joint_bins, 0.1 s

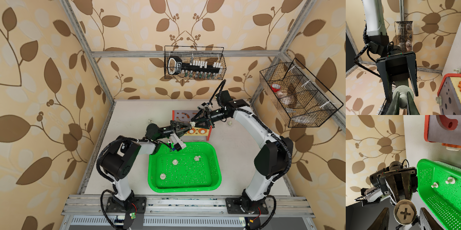R joints 17 104 98 -60 -65 34, 331 -44 269, -11 92 -38, -10 -39 -92, 43. L joints -29 104 46 80 53 73, 311 -17 260, 11 -97 22, 4 -22 -98, 11. Camera -112 57 875, 63 2 -77, 1 -100 -1

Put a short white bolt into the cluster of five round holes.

127 130 131 125 127 126 118 128 128 128 128 128 128 0
